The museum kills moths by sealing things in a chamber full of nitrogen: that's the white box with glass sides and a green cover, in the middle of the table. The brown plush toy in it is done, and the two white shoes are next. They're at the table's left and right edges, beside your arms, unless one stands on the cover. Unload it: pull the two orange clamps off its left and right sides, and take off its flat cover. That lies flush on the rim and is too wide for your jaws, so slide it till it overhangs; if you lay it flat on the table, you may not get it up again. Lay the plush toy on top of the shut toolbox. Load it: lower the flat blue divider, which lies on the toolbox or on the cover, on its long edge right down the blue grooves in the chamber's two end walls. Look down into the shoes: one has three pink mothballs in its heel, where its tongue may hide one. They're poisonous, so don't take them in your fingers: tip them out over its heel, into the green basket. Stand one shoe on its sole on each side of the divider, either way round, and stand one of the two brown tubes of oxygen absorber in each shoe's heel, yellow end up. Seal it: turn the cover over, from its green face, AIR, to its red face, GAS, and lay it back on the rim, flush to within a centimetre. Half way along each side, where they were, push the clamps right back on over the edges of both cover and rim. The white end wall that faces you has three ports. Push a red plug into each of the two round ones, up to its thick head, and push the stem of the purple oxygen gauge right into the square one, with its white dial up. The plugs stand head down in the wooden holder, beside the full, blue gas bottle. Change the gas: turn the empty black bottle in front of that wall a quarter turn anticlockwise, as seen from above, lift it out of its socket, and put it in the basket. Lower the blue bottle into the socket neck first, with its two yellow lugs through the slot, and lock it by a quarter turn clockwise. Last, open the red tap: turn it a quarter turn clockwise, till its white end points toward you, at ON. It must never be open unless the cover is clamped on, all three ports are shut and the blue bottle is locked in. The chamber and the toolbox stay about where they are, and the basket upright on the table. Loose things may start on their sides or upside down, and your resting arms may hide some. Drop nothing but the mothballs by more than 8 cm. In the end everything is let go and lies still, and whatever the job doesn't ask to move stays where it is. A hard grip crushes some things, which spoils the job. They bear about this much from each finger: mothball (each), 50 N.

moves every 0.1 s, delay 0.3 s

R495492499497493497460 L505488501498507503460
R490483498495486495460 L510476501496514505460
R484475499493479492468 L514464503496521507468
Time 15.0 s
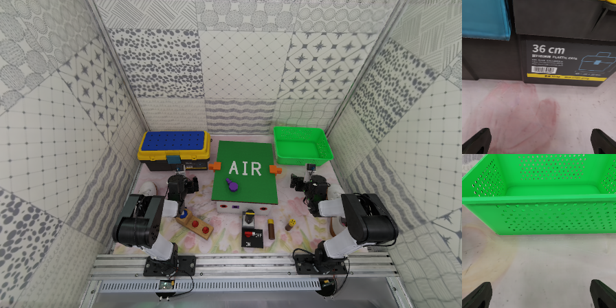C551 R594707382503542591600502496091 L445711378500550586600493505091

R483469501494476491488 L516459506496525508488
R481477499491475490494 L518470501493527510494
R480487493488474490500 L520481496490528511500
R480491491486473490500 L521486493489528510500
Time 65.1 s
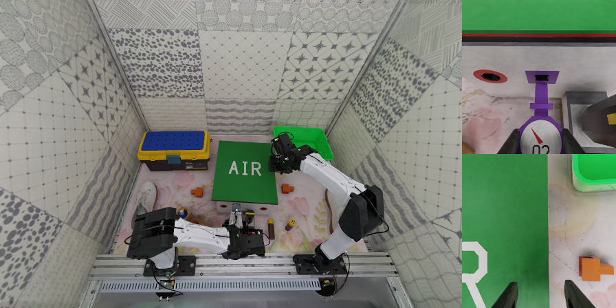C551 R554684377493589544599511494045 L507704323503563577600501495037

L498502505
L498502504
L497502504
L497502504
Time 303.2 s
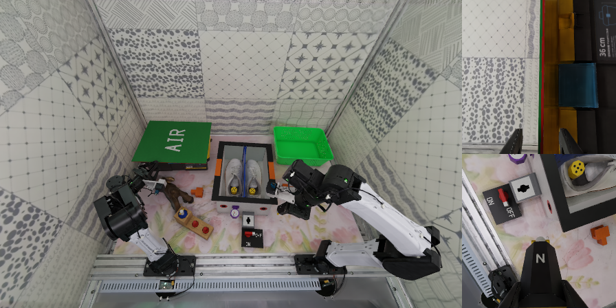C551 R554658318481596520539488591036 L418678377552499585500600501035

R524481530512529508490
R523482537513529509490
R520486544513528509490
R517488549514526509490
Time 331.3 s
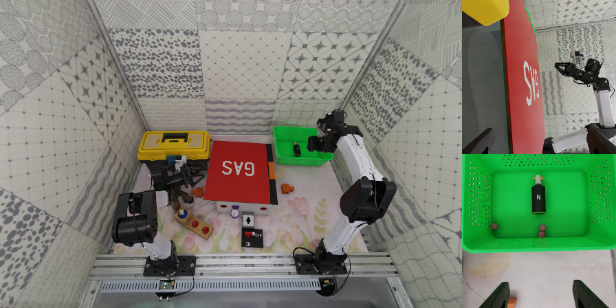C551 R603669397503586551600500496059 L472682369589509544514401491084

R483494475502490501500 L497507501495499514500
R481496472501489500500 L497510500493500515500
R479500462500488500500 L497507503494500517500
R482501472499490500500 L497503503496500514500
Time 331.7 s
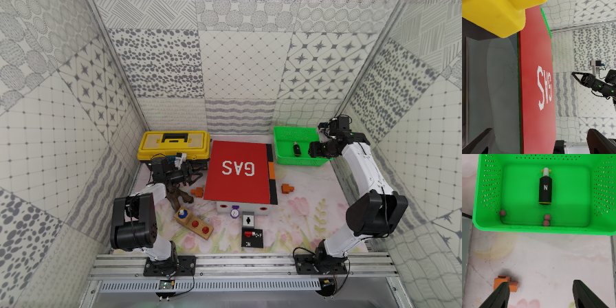C551 R600666388499585553600500502059 L470683371587521544527404494084

R483500471499490501500 L499507500496500514500
R482502469498489501500 L499508499495500515500
R479504460497488501500 L498504502496500518500
R482504469497489501500 L498501503497500514500
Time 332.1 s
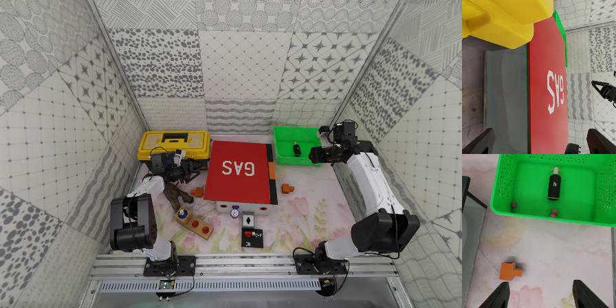C551 R597663378496583555600499509059 L468683374583532545538408495084

R482502469498489501500 L498504502497500514500
R482504468497489500500 L498507501496500515500
R480505460496488500500 L497505503496501518500
R483505469497490501500 L498504503497501514500
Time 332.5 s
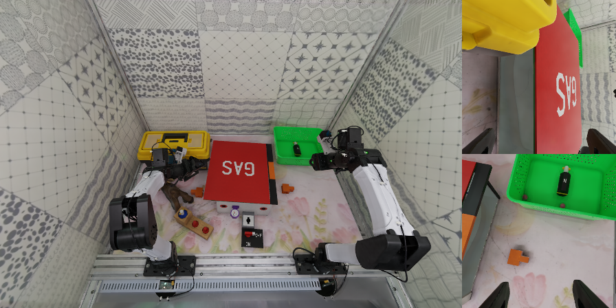C551 R593658367491581558598499517059 L467683375577545545552415495084

R484503468497490501500 L496507503496500515500
R483505467496489501500 L496513501494500516500
R480505461496488501500 L496511503494500518500
R484506469496490501500 L497509503495500514500
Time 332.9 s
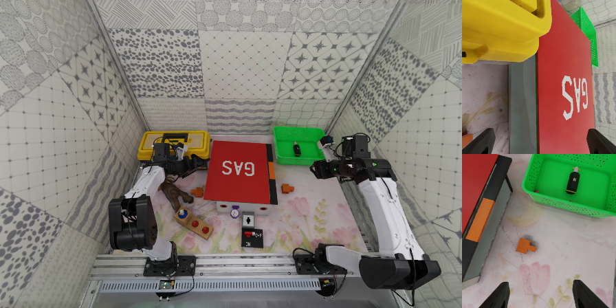C551 R589655357487580559597498525059 L466682377571554545564423493084

R488509482495493500500 L495511504495499517500
R493514494493495500500 L493514505494499522500
R494516500493496500500 L493514508495500526500
R495514502494497500500 L491513509495500529500
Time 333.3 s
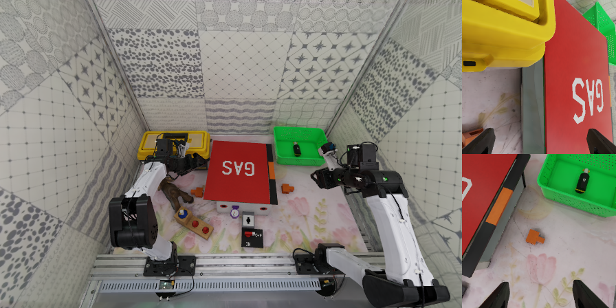C551 R586652347482578560595497532059 L466682378562564545574433493084

R495513502495497500500 L488517508495499530500
R496511501496497501500 L486519507495498531500
R497508501497498501500 L485525506495498530500
R498503500 L485528506495498529500
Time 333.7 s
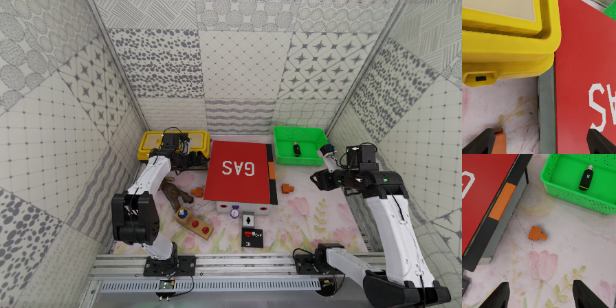C551 R585654347481580557594498533059 L465682382546577545588453492084

L488531504495498522500
L491531502496498515500
L498523500497498509500
L505519498497498506500
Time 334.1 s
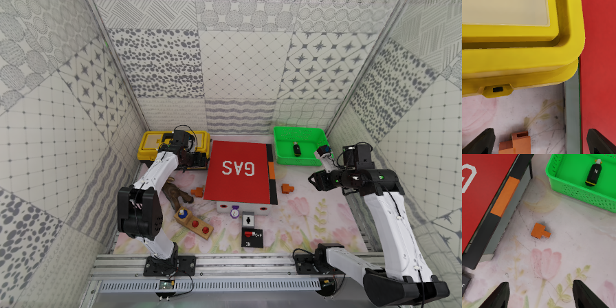C551 R584656347480582554594500535059 L463688384525587543597476492084

L512515497497498504500
L515514496496498503500
L514514495495497502500
L516515494495498501500
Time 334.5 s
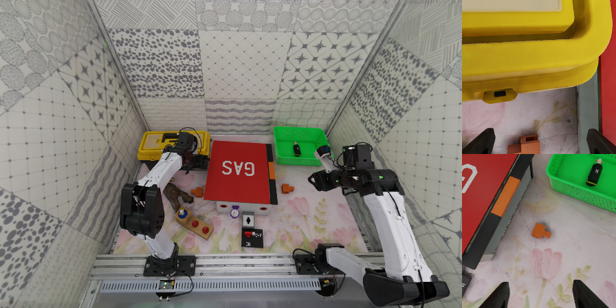C551 R584656347480582554594500535059 L464691385520588544598482491084

L516515494495498500500
L512514495495498500500
L511515495495498500500
L511515495495498500500
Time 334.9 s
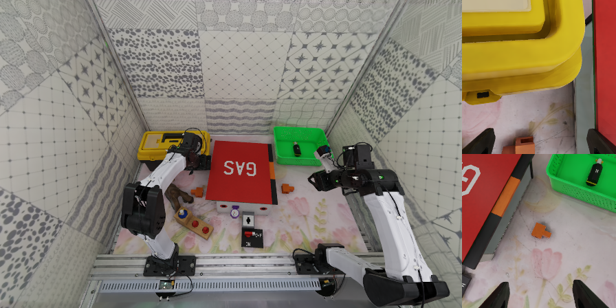C551 R584656347480582554594500535059 L467691384518588545598484492084

L514515494495499500500
L515515494494499500500
L512515494494499500500
L509515495494499500500
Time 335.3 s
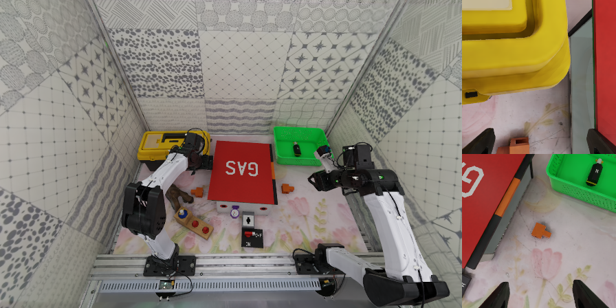C551 R584656347480582554594500535059 L469691384518587545598484492084

L507513495495499500500
L507513495495499500500
L506512495495499500500
L506512495495499500500
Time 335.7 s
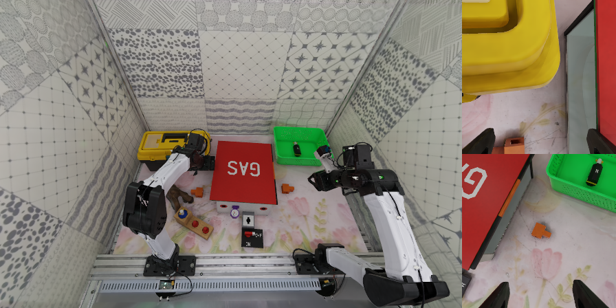C551 R584656347480582554594500535059 L470691384518588545598484493084

L505511496495499500500
L504509496496500500500
L502505496
L501502497
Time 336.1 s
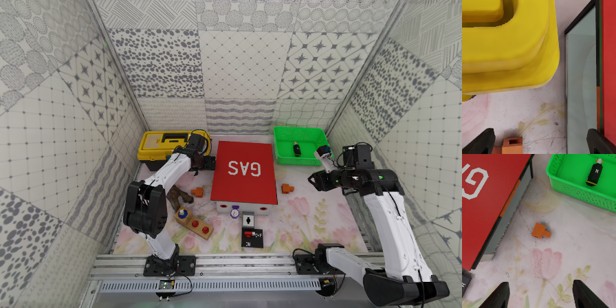C551 R584656347480582554594500535059 L471693384517588543598484494084

L501500497
L501500497
L501500497
L501500498
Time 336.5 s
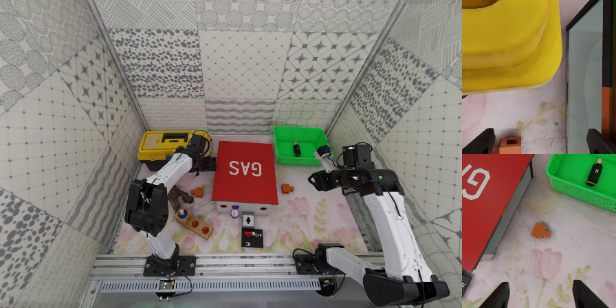C551 R584656347480582554594500535059 L472694384517589542599484495084

L501500498
L502500499
hold
hold
L494488500
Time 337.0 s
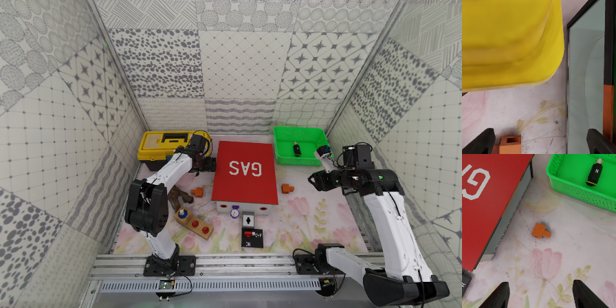C551 R584656347480582554594500535059 L472695383517590541599484495084

L486477501
L479466497501495502500
L473460495504490505500
L465469487505482510500
L460475482507476513500
L457484480508471515500
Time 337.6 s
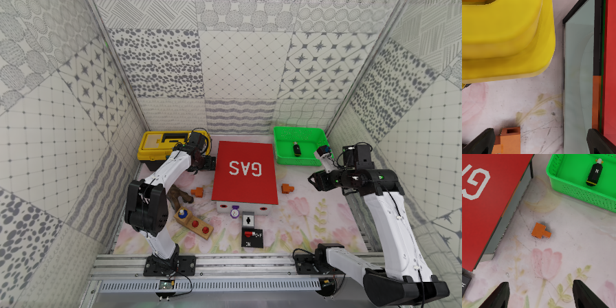C551 R584656347480582554594500535059 L471690381518591537598482494084

L456495477507469516500
L456501477507468517500
L454502479508468517500
L454501480510468517500
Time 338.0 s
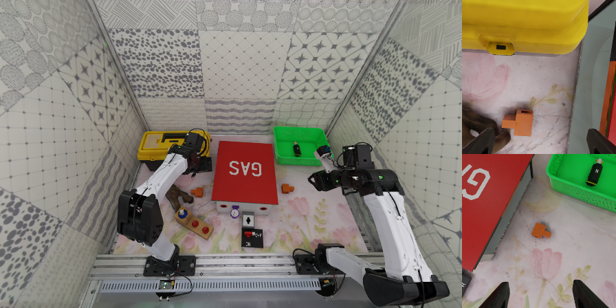C551 R584656347480582554594500535059 L464687373503592540599492513084

L453500480511467517500
L455501480511468517500
L458500483510471516500
L462498487510475515500
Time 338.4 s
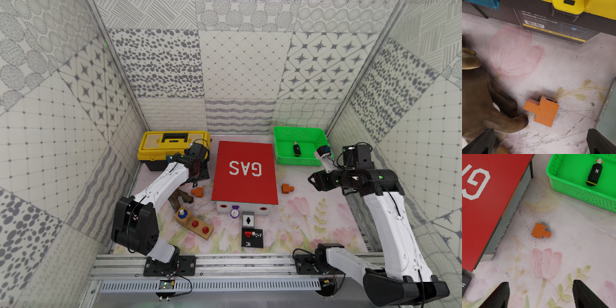C551 R584656347480582554594500535059 L456692364481591538593504536084

L466497490510479513500
L470497492510482512500
L473497493509485511500
L475495495509487510500
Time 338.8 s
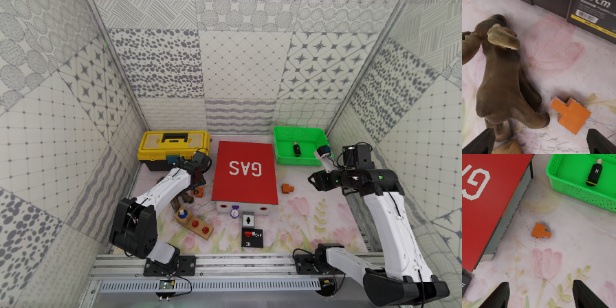C551 R584656347480582554594500535059 L450696358465587533583513554084

L477494496508488510500
L477494497508489510500
L478495497507490510500
L478497496507490510500
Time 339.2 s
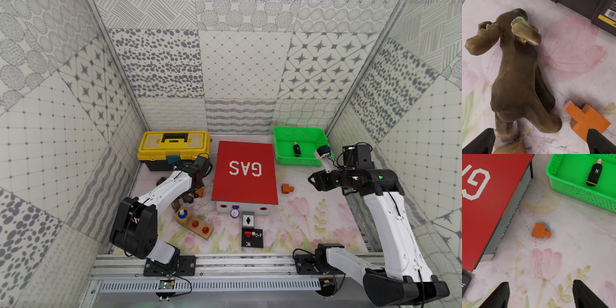C551 R584656347480582554594500535059 L447698356458585531577515562084

L480496498506492509500
L482494500506494509500
L483492502506495508500
L484492502506496508500
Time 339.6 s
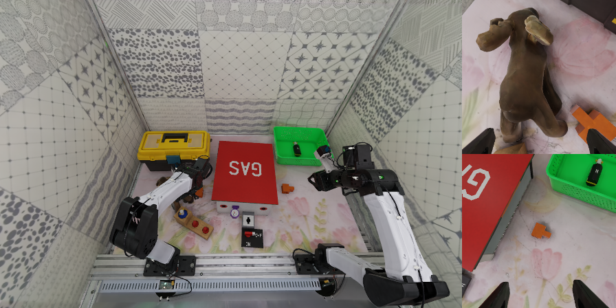C551 R584656347480582554594500535059 L445700354455584530573515567084

L484492502505496508500
L484492502505496508500
L486492502505496507500
L489493502504497506500
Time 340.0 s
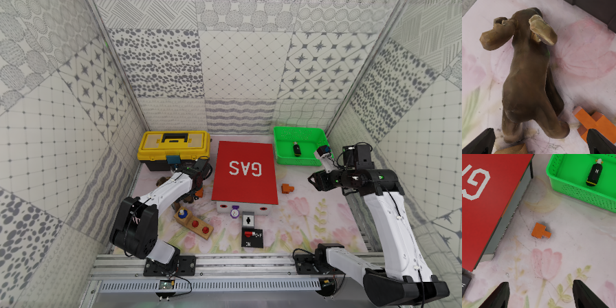C551 R584656347480582554594500535059 L445700354454583530572516567084

L492494502504498504500
L495495502503499502500
L497496501
L499498501
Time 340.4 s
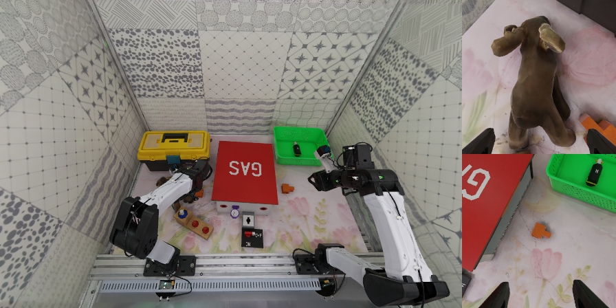C551 R584656347480582554594500535059 L442699354448580531570518569084

hold
hold
hold
L499501502
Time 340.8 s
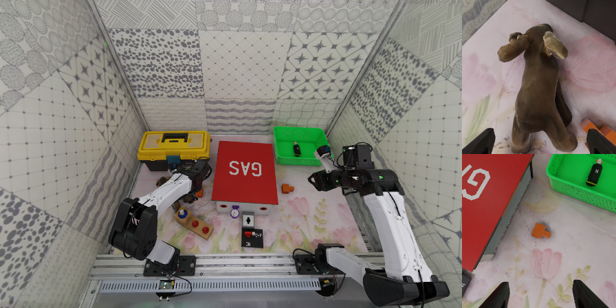C551 R584656347480582554594500535059 L441698354447578532569518570084

L498501503
L497501505
L498501506
L498503508
L498504509499501499500
L498508511
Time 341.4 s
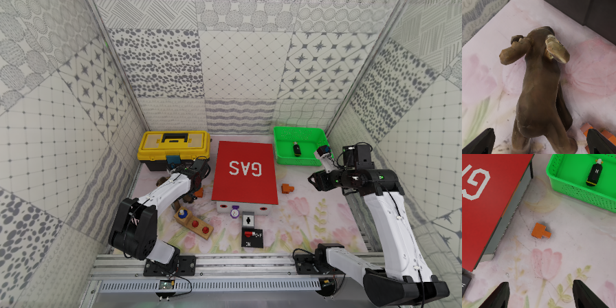C551 R584656347480582554594500535059 L440698355447578532568517572084

L497512511499502499500
L497516511499503499500
L496519509498503499500
L496521508497503499500
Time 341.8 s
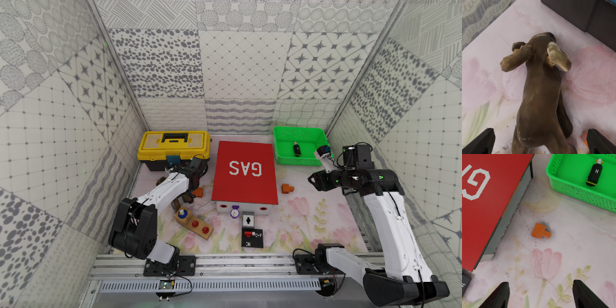C551 R584656347480582554594500535059 L438698357446578533567515573084

L497521509497503499500
L497522509498503498500
L497522509498503498500
L497522509498503498500
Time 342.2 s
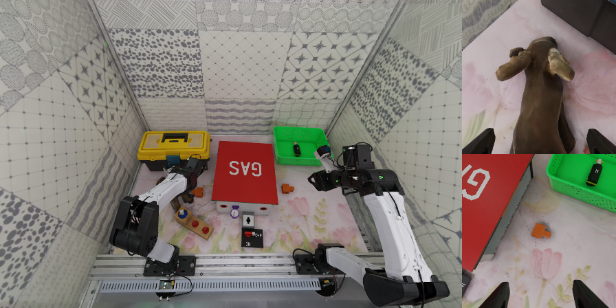C551 R584656347480582554594500535059 L434701359445577533566516573084

L498521510498504498500
L499521509498504497500
L500520509498504497500
L501518508498504497500
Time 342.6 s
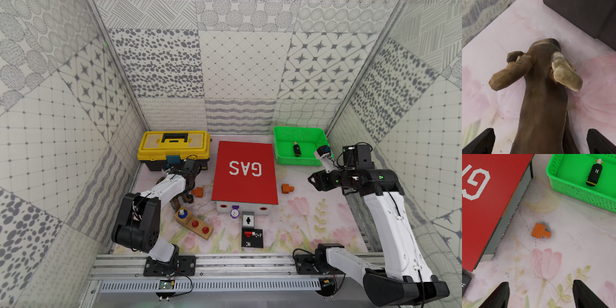C551 R584656347480582554594500535059 L431706361445577533566516573084

L502517506497503497500
L502516504496503498500
L501517502496502498500
L500517501496502498500
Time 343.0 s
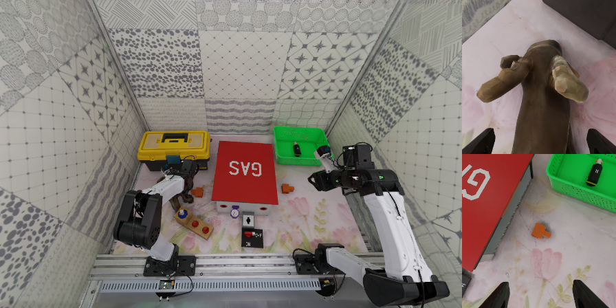C551 R584656347480582554594500535059 L429709362445577533566516573084

L501515500496502497500
L503513501497503497500
L505511501497503497500
L506511501497503497500
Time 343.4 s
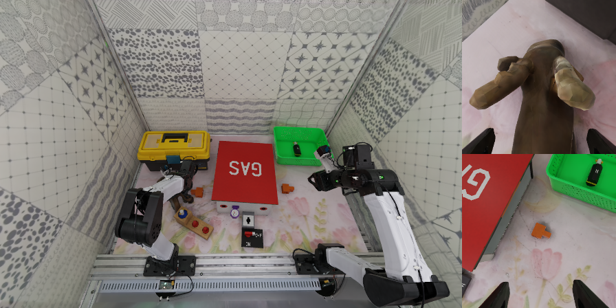C551 R584656347480582554594500535059 L428711362444577532566517574084

L506510501497503497500
L506510501497503498500
L505508500497502498500
L504506500
